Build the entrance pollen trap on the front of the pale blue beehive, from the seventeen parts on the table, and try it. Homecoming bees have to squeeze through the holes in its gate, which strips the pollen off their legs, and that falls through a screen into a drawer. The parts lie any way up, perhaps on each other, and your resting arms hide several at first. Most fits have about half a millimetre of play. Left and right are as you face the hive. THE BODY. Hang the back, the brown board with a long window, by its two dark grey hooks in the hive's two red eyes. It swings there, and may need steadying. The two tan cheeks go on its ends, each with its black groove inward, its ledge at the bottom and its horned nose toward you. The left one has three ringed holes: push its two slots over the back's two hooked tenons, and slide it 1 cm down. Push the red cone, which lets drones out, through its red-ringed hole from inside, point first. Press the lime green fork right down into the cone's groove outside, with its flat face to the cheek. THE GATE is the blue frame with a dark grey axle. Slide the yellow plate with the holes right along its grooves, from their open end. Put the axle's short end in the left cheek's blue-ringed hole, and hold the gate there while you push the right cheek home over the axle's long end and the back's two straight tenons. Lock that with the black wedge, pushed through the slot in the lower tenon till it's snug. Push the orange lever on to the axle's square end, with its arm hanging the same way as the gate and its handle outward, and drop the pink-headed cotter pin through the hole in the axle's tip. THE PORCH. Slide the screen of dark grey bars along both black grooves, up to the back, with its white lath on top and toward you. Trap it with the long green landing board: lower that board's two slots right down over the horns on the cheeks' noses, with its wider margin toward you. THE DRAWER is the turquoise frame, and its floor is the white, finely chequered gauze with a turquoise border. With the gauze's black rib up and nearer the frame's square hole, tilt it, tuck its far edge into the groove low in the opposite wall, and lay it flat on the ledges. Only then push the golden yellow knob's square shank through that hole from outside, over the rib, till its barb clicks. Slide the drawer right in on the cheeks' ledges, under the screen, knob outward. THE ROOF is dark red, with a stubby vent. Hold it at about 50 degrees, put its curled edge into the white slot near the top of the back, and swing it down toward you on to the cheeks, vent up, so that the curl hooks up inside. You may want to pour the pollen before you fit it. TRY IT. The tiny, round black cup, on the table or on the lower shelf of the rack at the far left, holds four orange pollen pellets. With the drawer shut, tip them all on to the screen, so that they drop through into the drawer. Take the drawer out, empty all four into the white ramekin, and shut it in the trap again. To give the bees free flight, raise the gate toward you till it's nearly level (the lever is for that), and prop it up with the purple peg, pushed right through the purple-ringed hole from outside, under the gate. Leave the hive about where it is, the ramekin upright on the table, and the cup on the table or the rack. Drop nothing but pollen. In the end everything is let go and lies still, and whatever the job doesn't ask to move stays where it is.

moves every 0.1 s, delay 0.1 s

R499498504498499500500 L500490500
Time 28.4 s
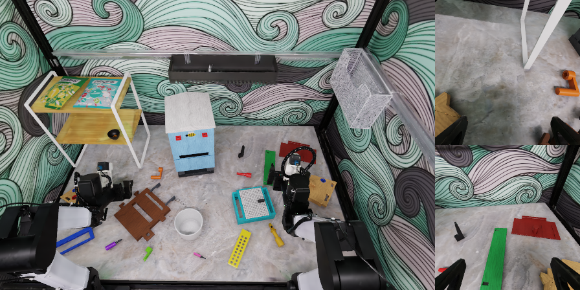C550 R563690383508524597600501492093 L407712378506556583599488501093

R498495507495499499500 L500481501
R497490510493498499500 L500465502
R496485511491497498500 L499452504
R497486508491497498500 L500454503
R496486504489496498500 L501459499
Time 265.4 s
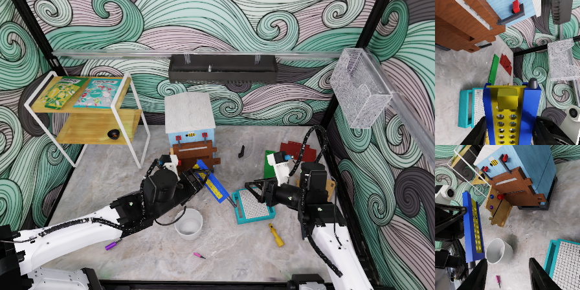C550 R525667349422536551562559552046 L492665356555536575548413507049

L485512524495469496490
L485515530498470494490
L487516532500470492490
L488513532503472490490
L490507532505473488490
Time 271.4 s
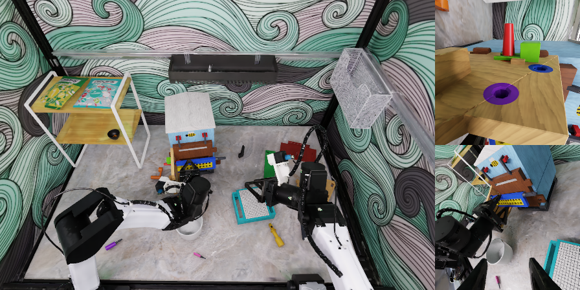C550 R525667349422536552562559552046 L475686380485519597497402519049

hold
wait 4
L500501499
L499501499
L498501499
L498499499
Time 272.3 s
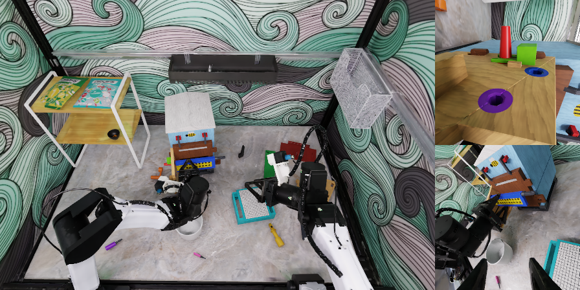C550 R525667349422536552562559552046 L475686380485519597498402519049

L496500499
L495501500
L495501500
L496501500
L496501500
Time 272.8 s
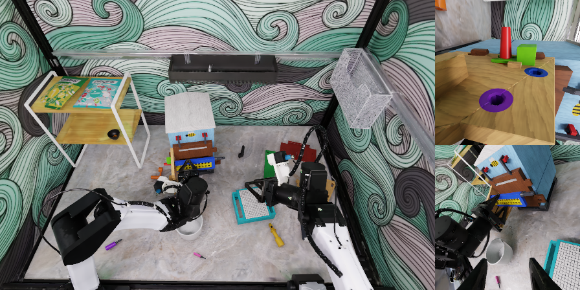C550 R525667349422536552562559552046 L474686380486519597497402519049

L496501500
L496501500
L496501501
L496501501
L497501500
L498501500
L498501500
L498501500
L498501500
L498501500
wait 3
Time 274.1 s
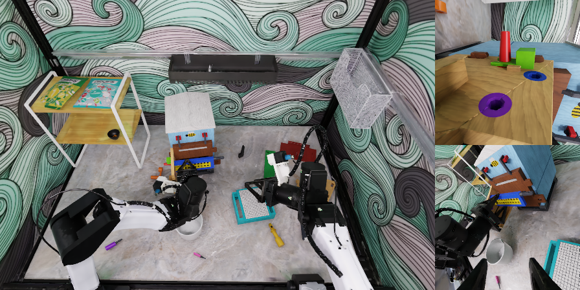C550 R525667349422536552562559552046 L474686380486519597497402519049

hold
L500501500
hold
L501501500
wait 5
R502500505496502500490
R504501509493505501490
R508503517487509501494
R512508522481513502500
R516511526477517501500
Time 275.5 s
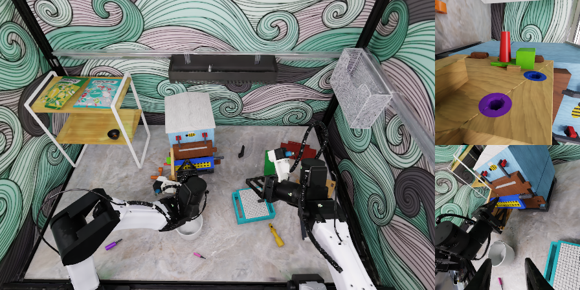C550 R526665353423537552562564546037 L474686380485519597498402519049

R519514526476519501500
R521516525475520501500
R521518525475521501500
R522519524474521501500
R523519523475521500500
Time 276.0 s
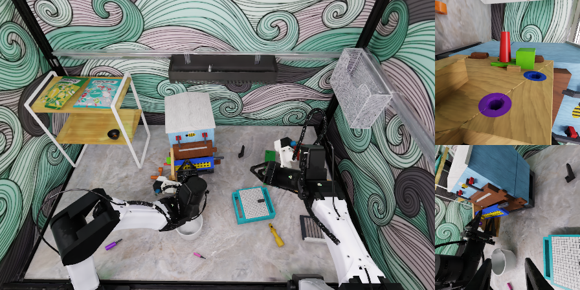C550 R531667363433550555566574514037 L474686380485519597498402519049

R524520522475522500500
R525521520475522500500
R525522519475523499500
R526523518476523499500
R527524516476523499500
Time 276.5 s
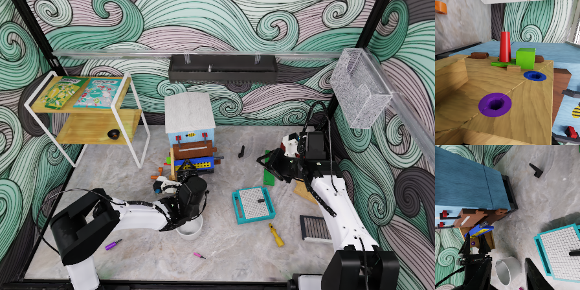C550 R538671372445563555564574479037 L474686380485519597498402519049

R528525515476523499500
R529526514476523498500
R528526512477523498500
R529526510477524497500
R529527508477524497500
